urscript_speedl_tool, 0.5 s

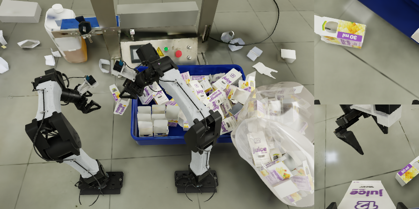R -127 593 403, -76 65 -3, 12 18 98, 64. L -290 709 419, 52 80 28, 61 -12 -78, 93. Camera 875, 2 87 49, 100 -2 0

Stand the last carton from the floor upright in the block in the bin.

speedl(in_tool([-0.023, -0.021, -0.116, -0.35, -0.09, 0.29]), a=5) # right
rq_move(90) # right
speedl(in_tool([0.030, -0.016, 0.016, 0.25, -0.03, -0.39]), a=5) # left
rq_move(0) # left
